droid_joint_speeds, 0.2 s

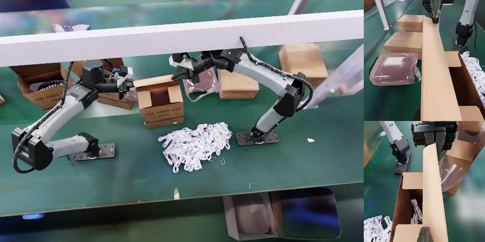R joints 50 88 88 -39 -39 -27, 183 -16 326, -9 86 -50, 99 10 0, 0. L joints -33 60 46 -11 48 22, 192 127 280, 11 -95 -29, -99 -10 -4, 2. Camera -306 -7 1048, 39 -3 -92, -9 -100 -1

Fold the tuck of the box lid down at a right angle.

[-0.07, 0.19, 0.56, -0.44, -0.05, -0.06, 1.00, 0.06, -0.02, 0.04, -0.19, 0.05, 0.06, 0.72]
